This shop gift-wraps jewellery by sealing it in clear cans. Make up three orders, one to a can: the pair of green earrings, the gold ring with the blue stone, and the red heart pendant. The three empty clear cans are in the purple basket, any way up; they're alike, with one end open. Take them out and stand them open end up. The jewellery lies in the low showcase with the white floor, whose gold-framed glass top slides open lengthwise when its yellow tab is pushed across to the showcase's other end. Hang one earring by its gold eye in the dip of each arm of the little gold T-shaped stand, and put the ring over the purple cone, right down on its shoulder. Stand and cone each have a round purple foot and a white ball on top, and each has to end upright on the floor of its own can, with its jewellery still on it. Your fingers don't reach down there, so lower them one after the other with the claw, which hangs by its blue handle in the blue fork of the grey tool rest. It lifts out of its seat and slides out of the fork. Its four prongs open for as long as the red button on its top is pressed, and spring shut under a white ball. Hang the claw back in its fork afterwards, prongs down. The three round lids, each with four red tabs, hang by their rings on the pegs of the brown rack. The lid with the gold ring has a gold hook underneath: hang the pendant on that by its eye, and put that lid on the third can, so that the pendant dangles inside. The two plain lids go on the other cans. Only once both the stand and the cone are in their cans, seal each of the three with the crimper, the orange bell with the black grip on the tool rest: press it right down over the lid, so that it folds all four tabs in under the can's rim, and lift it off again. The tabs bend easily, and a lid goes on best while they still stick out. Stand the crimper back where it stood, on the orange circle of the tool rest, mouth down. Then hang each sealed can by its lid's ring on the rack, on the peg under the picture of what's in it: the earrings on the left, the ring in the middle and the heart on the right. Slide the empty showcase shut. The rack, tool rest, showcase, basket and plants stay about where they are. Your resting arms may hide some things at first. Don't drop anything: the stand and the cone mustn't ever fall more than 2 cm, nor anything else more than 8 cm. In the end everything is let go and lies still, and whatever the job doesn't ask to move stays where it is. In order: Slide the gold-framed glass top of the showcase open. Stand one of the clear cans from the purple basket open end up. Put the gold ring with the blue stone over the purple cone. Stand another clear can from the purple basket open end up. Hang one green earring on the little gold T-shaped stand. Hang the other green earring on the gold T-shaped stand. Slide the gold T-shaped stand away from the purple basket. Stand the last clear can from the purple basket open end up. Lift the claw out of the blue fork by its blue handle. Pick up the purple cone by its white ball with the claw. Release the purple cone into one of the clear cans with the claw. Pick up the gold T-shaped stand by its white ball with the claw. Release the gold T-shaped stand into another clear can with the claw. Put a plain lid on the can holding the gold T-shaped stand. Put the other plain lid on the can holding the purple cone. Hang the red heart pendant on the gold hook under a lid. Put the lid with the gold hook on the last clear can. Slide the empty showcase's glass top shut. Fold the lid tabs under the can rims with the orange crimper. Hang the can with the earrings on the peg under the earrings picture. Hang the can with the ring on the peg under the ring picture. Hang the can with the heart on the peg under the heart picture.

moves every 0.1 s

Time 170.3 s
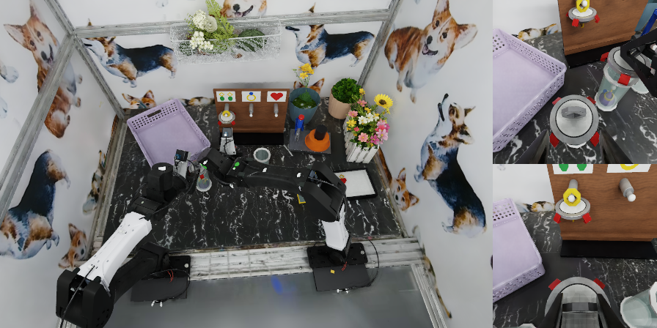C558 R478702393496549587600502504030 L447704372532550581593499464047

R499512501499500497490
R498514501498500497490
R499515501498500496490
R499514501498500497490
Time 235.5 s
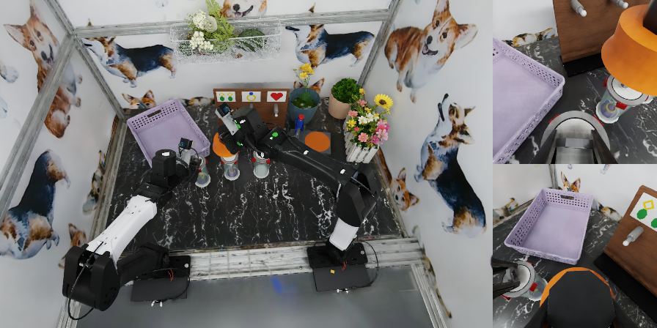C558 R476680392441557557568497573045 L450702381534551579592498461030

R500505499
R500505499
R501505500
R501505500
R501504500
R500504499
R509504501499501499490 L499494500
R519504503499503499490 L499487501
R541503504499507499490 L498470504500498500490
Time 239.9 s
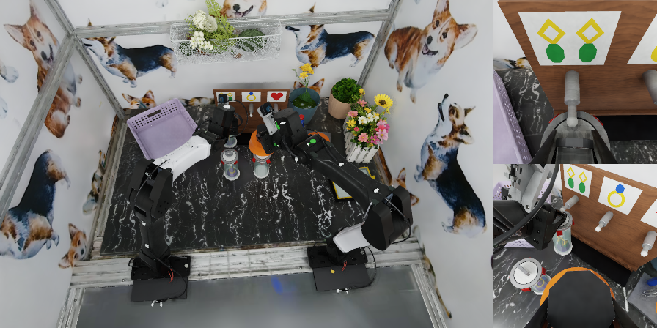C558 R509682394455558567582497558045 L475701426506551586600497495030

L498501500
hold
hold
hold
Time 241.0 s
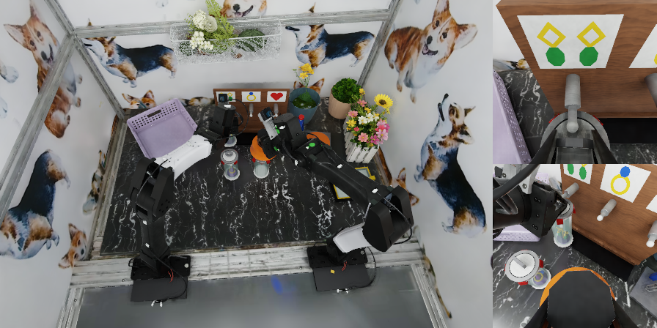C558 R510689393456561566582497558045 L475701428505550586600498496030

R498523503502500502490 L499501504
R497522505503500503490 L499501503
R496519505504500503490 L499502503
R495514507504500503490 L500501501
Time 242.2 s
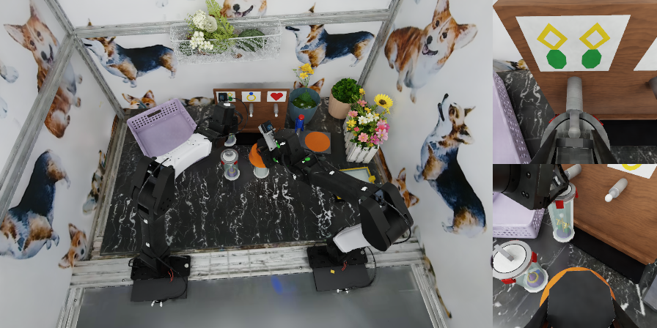C558 R509701393453555569581497558045 L475701429504551586600498496030

R500516503497501497490
R500516502497501497490
R500516502497501497490
R500516502497501497490
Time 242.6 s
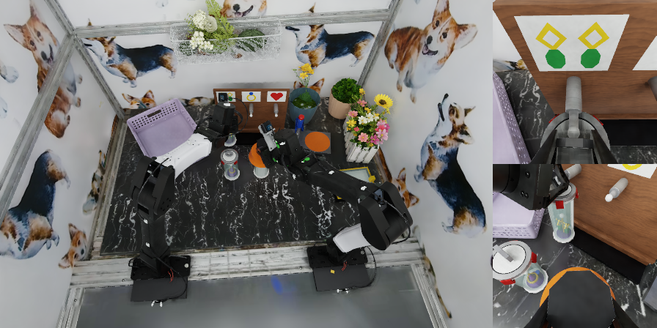C558 R509702394453555569581497558045 L475701429505551586600498496030

R501515501497501497490
R502513500497501498490
R503512498497501498490
R503511497496501498490
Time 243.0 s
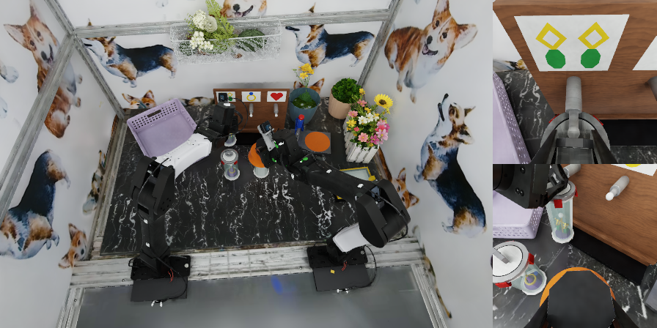C558 R508703395454556569582497558045 L475701429505551586600498496030

R503509497497500498490
R502504498
R502502499
R502502498
R501502498
R501502498
R501502498
R501502498
R501502498
R501502499
R501502499
R501502498
R500498500500500500490 L500500501
R499495501502500501490 L500499502
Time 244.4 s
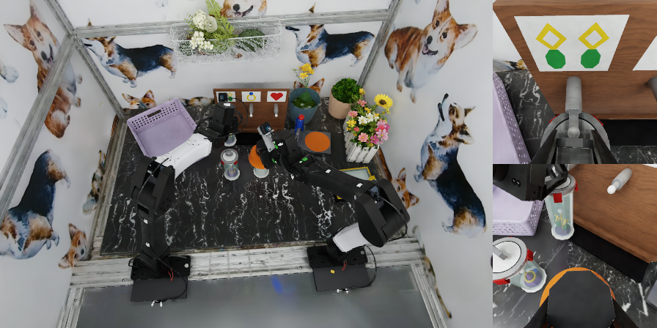C558 R509704394454557568582497558045 L475701429505551586600498496030

R498491502503500502490 L500499504
R497488504504500503490 L500500505
R498488504504500503490 L500502505
R498489504504500503490 L501502507
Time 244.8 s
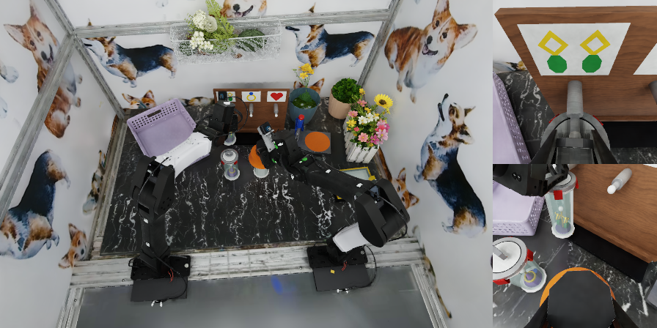C558 R509704394454557568582497558045 L474701430504551586600498496030

R497489504504500503490 L501501508
R497489503504500503490 L501501509
R497488503504500503490 L501501508
R498489504504500503490 L501502508
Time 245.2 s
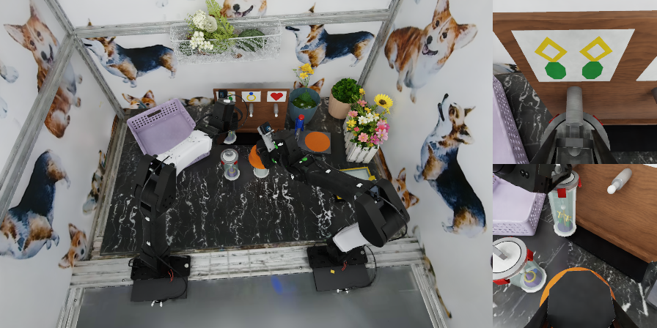C558 R509704394454557568582497558045 L475701432505551586600498496030

R498489504504500503490 L501504506
R497489503504500503490 L500506505
R497485503503500502490 L500507503
R497482503 L501507503
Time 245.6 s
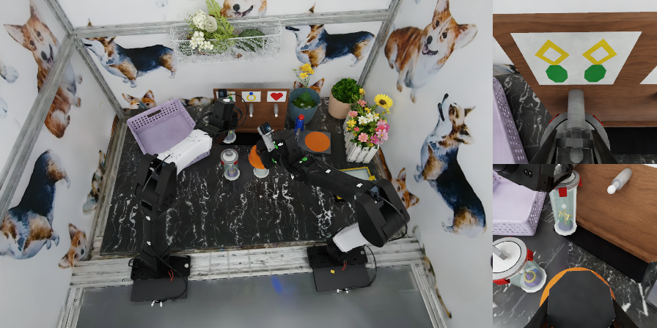C558 R509704394454557568582497558045 L474701433504551586600498496030

R498476504501500501490 L502506502
R498471504500500500490 L502506502
R498462505 L502505502
R497456504501500501490 L502505502
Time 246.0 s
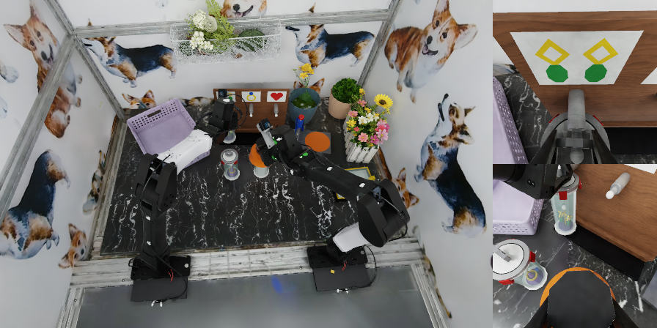C558 R509700394456561566582497558045 L474701433504551586600498496030

R498450502 L502506502
R499443501503500502490 L502505501
R500447500504500503490 L501504500
R500452499504500503490 L501503499
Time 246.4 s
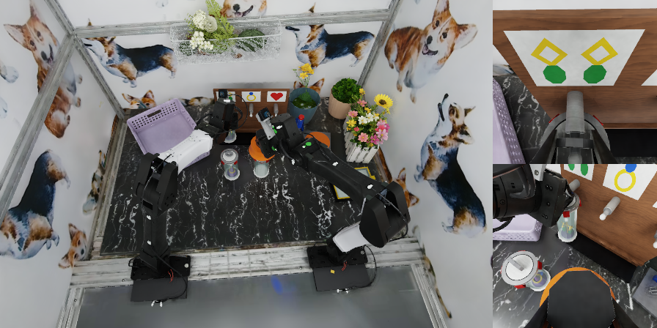C558 R508690395456561566582497558045 L475702434504550586600498496030

R500466499503500503490 L500503499
R499474500503500503490 L500504499
R499479502504500503490 L500504498
R498478503505500504490 L500504498
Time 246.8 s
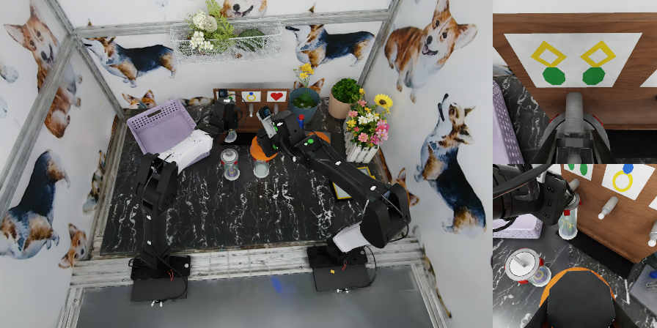C558 R509688393457564564581497558045 L475702434505550586600498496030

R496476504506500505490 L500504498
R496475505507500505490 L500503499
R496476505506500505490 L500502499
R497480504505500504490
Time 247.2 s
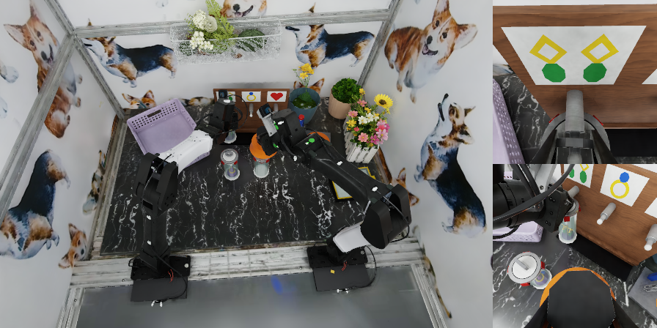C558 R509684394456561566582497558045 L475702434505551586600498496030

R497486503504500503490
R498494502502500502490
R499499502
hold
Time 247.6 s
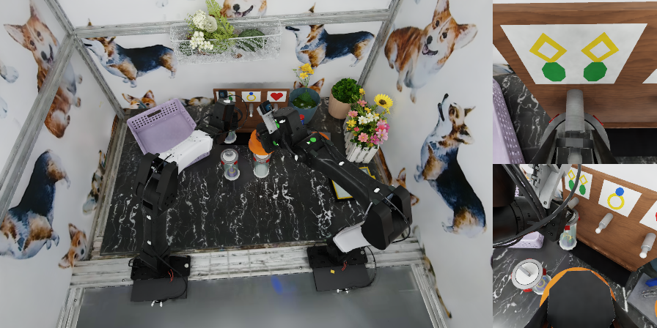C558 R508681394455558567582497558045 L475702434505551586600498496030

hold
R499502500
R500503500
R500503500
R500503500
R500503500
R500503500
R500503500
R500503500 L500500500500500501517
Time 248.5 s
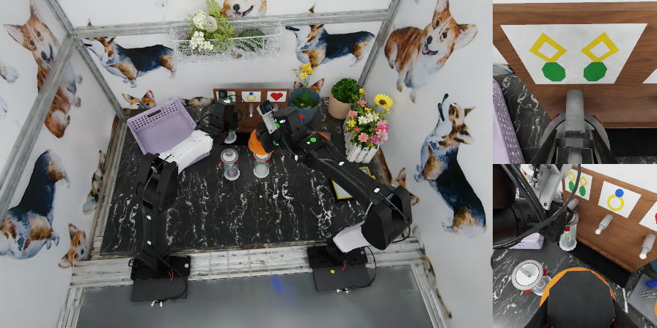C558 R508681394455558568582497558045 L475702434505550586600498496032

R500502500 L500500500500500501517
R500503500 L500501500500500501513
R500502500 L498504498
R500502500 L498506497497499502500
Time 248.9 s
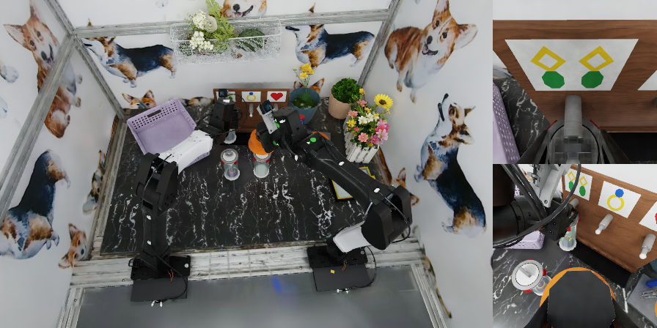C558 R508681394455558568582497558045 L475701435505548587600497496046

R500502500 L498506497497499502500
R510503501500503500490 L498504493497500501500
R520503502500505500490 L499500490
R544506504499511500490 L499493479
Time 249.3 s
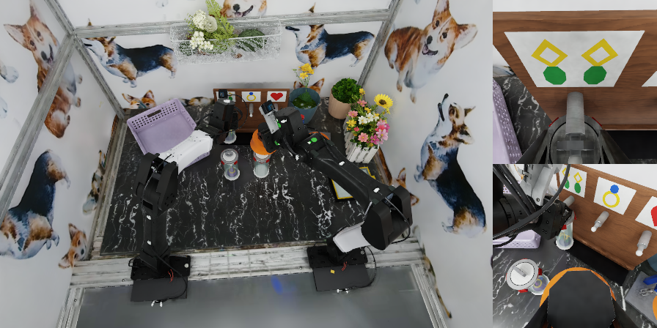C558 R512683396457559568583497555045 L474702434504550587600498496046

R562504503500516500490 L498486467
R574506505501521501490 L501481447499499500500
R576511506501522501490 L505477435499498498500
R575521512501523500490 L506484422499497498500
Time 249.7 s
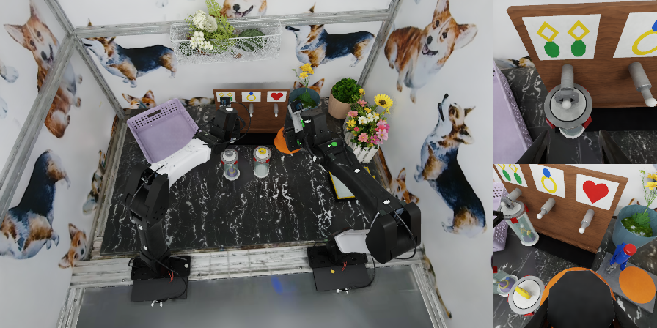C558 R536686399473559576594497535045 L478697418506550586600499494046

R573528517500523500490 L505493416498496498500
R569533522501522500490 L496509415498495499500
R565533525503521500490 L489519419499494500500
R557536530503519499490 L483524438499493500500
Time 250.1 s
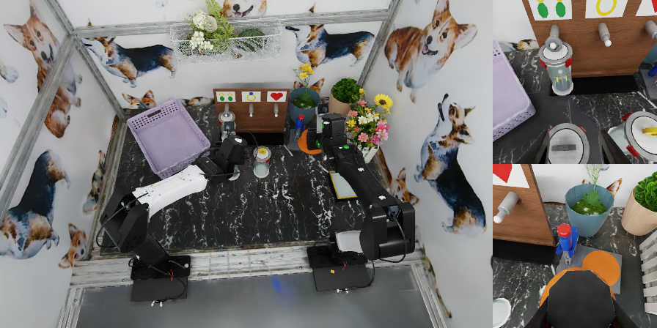C558 R559698406493561579599498510045 L481698390507551585600500492046

R550537532503516499490 L483521457500492499500
R534531534504511499490 L486512479501493498500
R523525534505506499490 L488506492501494499500
R512521533505503499490 L491500498501495498500
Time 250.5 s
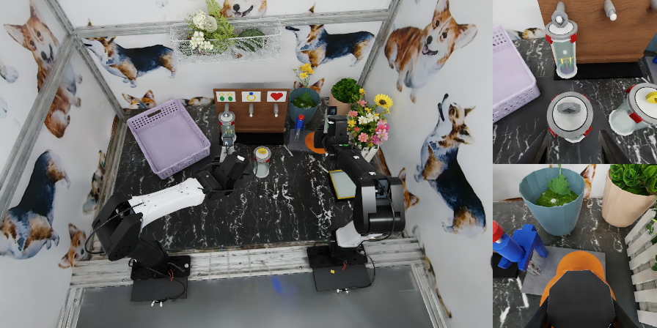C558 R570711416503561579600497499045 L479703382504552585600500495046

R508520533505501499490 L494499498501497498500
R507518533504500499490 L495499498501497498500
R507515534505500499490 L495499498501498498500
R505506530505500499490 L495500499
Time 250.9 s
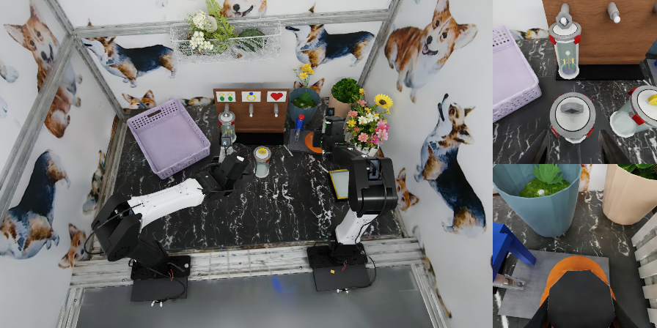C558 R572721424504562578600497497045 L478702382503551586600499497046

R504500524506499499490 L497500499
R502494516505499499490
R501493511504499499490
R500493508503499499490
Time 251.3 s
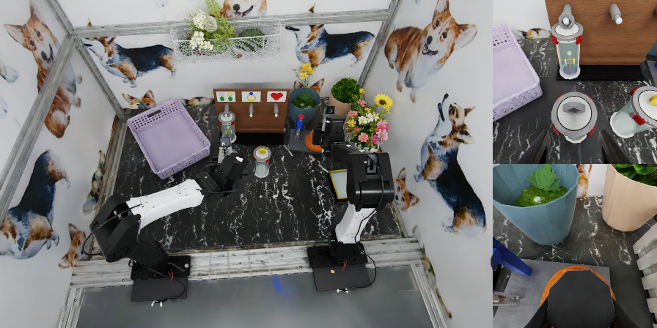C558 R573722428505560580600498496045 L478702382503551586600498498046

R500495506
R500497505
R500497505
R500498504
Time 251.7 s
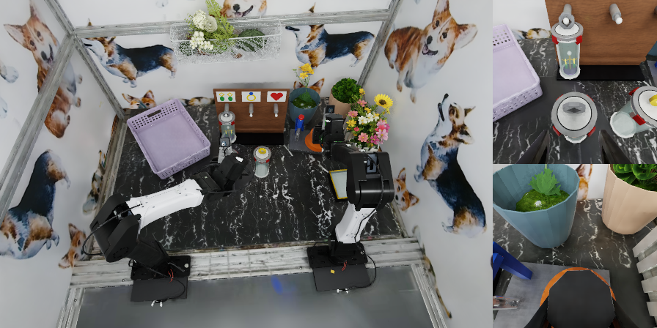C558 R573721429505559581600497496045 L478702382503551586600498498046

R500498502
hold
hold
hold
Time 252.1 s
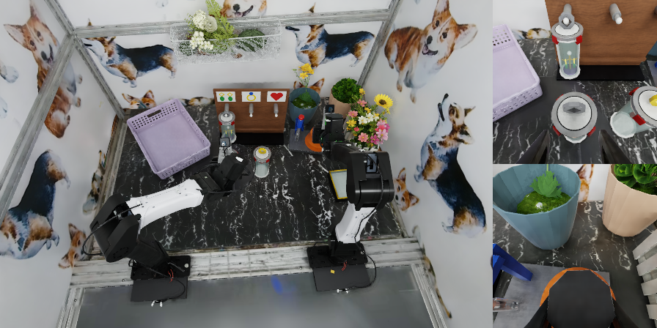C558 R573721429504558581600497497045 L478702382503551586600498498046

R500502500 L500501504
R500504501 L499502507
R500509501 L500504515
R500513502 L500506521
R500515501 L503512523
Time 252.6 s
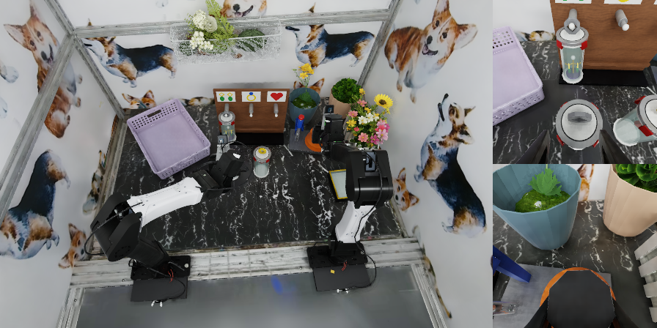C558 R573723430504558581600497497045 L476703386501550587600497500046

R500515500 L507516523499503502500
R500514498 L509516519499504501500
R500513496 L509515517499504500500
R500513494 L508514513500504500500
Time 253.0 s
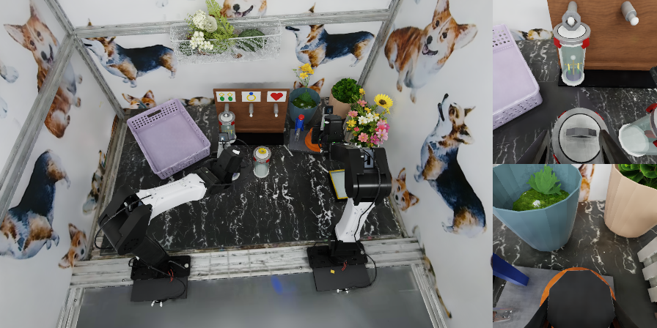C558 R573724432504557582600497497045 L476707391501550587600498499046

R500513494 L507516510499503500500
R500512493 L506516506499503501500
R500512493 L504515505498502501500
R500511493 L503512504498502501500
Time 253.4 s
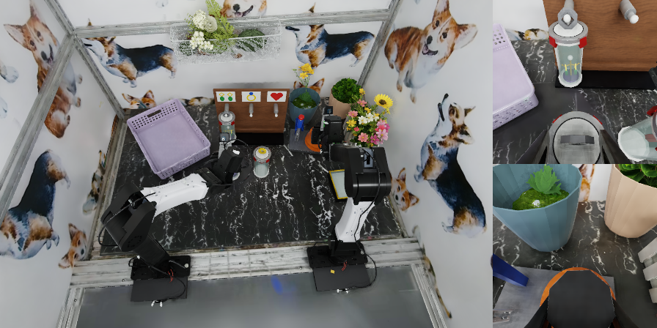C558 R573725432504556583600497497045 L477708392503549587600497499046

R500511493497500500490 L503510503498502501500
R500511493497500500490 L503510503498502502500
R500510493497500500490 L502511502498502502500
R500507495 L502511502498502502500
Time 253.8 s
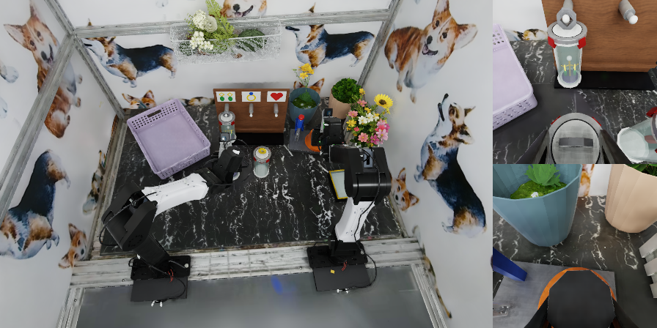C558 R573727430504558582600497497045 L477709392503549587600497498046

R500503498 L501509502498502502500
R500502499 L501505501
R500502499 L501502500
R500502499
